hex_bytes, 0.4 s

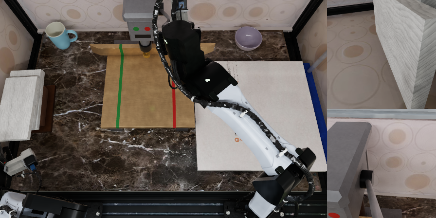R 24 529 466, -9 27 96, 100 0 9, 32. L -521 773 202, -21 19 96, -4 98 -20, 61. Camera 942, -1 92 39, 100 1 0

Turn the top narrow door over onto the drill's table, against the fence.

800800800800800800FFF8BB9729727B488B6B85A2
